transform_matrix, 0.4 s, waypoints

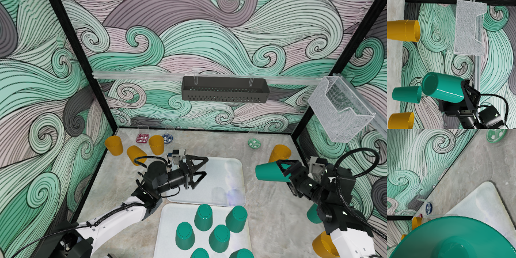R 324 -280 266, 83 34 -44, -21 -54 -81, 80. L 319 12 268, 46 -89 -2, 2 -1 100, 92. Camera -46 39 852, 69 3 -72, 5 -100 1
right matrix: 0.514 -0.214 0.831 0.324 -0.771 -0.539 0.339 -0.280 0.375 -0.815 -0.442 0.266; gripper: 0.080
left matrix: 0.886 0.024 0.462 0.319 0.463 -0.011 -0.886 0.012 -0.017 1.000 -0.021 0.268; gripper: 0.092

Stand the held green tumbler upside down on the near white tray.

right matrix: 0.654 -0.035 0.756 0.366 -0.756 -0.059 0.652 -0.163 0.022 -0.998 -0.065 0.268; gripper: 0.039
left matrix: 0.886 0.022 0.462 0.319 0.463 -0.009 -0.886 0.012 -0.015 1.000 -0.019 0.269
